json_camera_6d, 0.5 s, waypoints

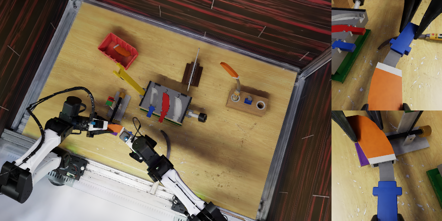R -124 118 1328, -46 -37 81, 63 -77 1, 18. L -227 71 1350, 90 17 40, -12 98 -13, 31. Camera 1469, 0 -21 -98
{"right": {"position": [-0.124, 0.118, 1.328], "rotation": [-0.621, -0.517, -0.588, 0.634, -0.773, 0.010], "gripper": 0.018}, "left": {"position": [-0.227, 0.071, 1.350], "rotation": [0.417, -0.069, -0.906, -0.123, 0.984, -0.132], "gripper": 0.031}}

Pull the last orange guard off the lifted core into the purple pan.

{"right": {"position": [-0.108, 0.113, 1.334], "rotation": [-0.621, -0.553, -0.555, 0.679, -0.733, -0.030], "gripper": 0.000}, "left": {"position": [-0.253, 0.063, 1.362], "rotation": [0.449, -0.222, -0.866, 0.110, 0.975, -0.193], "gripper": 0.000}}
